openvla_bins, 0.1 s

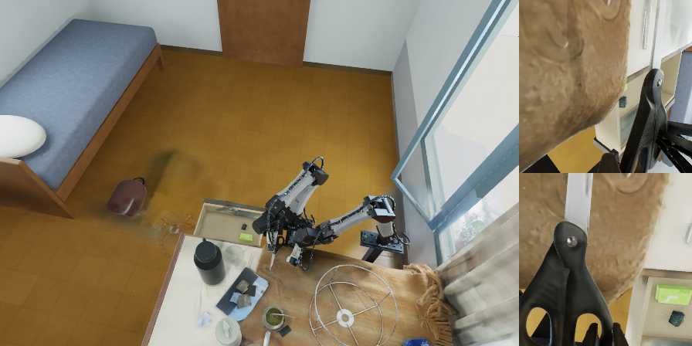R 59 317 1525, 0 71 70, -100 -6 6, 12. L 125 346 1518, -70 30 65, -68 -57 -46, 0. Camera 1500, 0 -59 -81

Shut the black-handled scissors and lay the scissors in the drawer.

128 128 128 128 128 128 0 127 127 129 128 128 128 0
